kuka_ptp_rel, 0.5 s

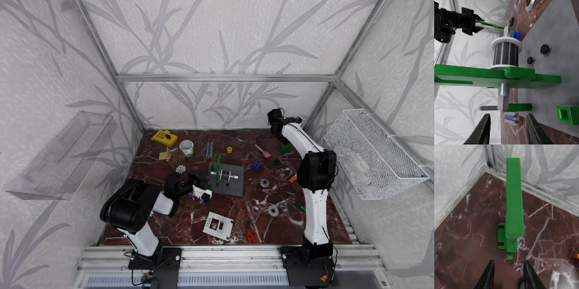R joints 8 135 124 -59 40 59, 539 -340 143, 36 -60 -71, -86 -51 -1, 33. L joints -15 101 19 67 37 88, 321 108 94, 57 -79 -22, -29 5 -95, 39. Camera -51 61 800, 64 -1 -77, -1 -100 0

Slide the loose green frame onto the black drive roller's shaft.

R: PTP_REL {A1 -0.02, A2 -0.01, A3 0.00, A4 0.06, A5 0.00, A6 -0.03}
R: GRIP(31.9)
L: PTP_REL {A1 0.22, A2 0.59, A3 -0.06, A4 0.97, A5 0.51, A6 -0.33}
L: GRIP(38.1)
